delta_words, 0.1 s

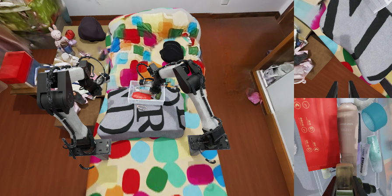R 41 939 565, -20 98 4, 22 1 97, 23. L -300 822 488, 15 98 12, 67 -1 -74, 16. Camera 996, 0 88 48, 100 0 0

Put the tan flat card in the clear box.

R right 3 down 2 near 1 tipaway 0 close 10 L right 0 open 1
